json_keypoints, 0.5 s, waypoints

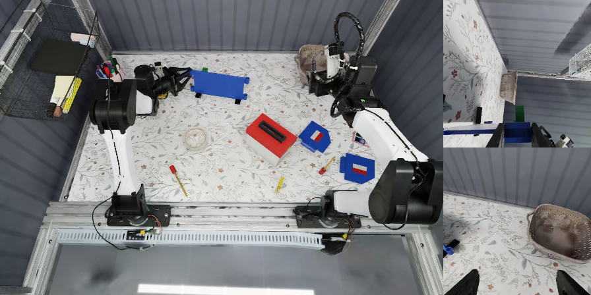R 405 -275 233, 90 19 -40, 23 -97 4, 70. L 520 168 115, 62 -78 -7, 8 -3 100, 23. Camera -196 23 840, 47 2 -88, 1 -100 -1
{"right": {"points": [297.2, -297.8, 280.6, 394.4, -230.8, 230.9, 414.8, -318.6, 234.2]}, "left": {"points": [445.9, 261.5, 123.4, 522.1, 167.2, 136.2, 518.8, 168.6, 93.1]}}

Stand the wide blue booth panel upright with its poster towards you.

{"right": {"points": [300.9, -232.8, 320.3, 365.3, -139.8, 260.1, 422.2, -197.5, 299.0]}, "left": {"points": [399.4, 228.8, 291.9, 460.5, 127.6, 268.9, 467.6, 137.5, 253.0]}}
